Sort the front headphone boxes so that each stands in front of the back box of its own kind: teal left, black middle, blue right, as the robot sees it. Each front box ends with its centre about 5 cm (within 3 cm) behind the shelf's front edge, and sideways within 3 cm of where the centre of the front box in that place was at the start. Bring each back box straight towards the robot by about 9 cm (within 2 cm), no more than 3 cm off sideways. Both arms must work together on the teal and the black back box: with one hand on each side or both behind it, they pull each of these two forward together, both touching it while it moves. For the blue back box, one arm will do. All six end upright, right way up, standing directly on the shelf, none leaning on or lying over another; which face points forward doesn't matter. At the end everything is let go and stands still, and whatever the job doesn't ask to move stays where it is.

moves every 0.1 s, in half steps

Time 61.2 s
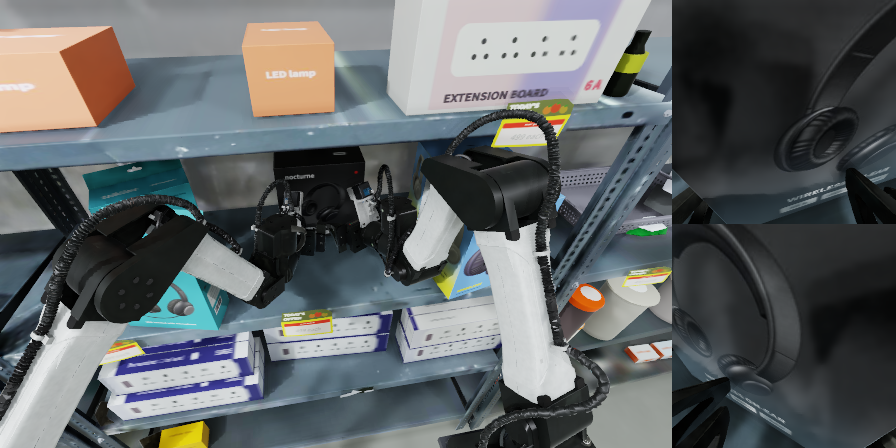C541 R501623400443524579581499559094 L476621399512517598599502488094

R472464476499486503500 L537464487496514498500
R474464469499486503500 L539464476496516498500
R478464460499486503500 L543462464496518498500
R481464447501486504500 L547464444496520498500
R485466438503486505500 L547464427496522498500
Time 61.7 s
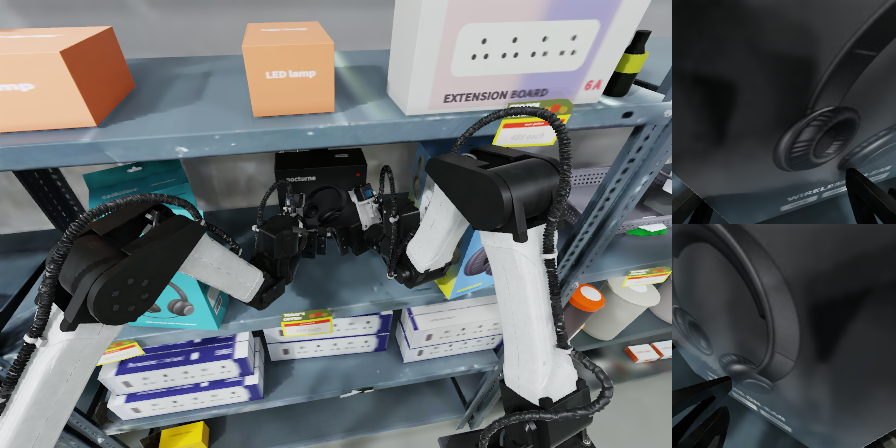C541 R503623396443526578581499559094 L477622395512520597599503487094

R489468433503486505500 L549464419498522497500
R490468432504486507500 L549464419498522494500
R492470431506486506500 L549464419502520492500
R492472431507486507500 L547464420503520491500
R492472431507484507500 L547462423505518489500
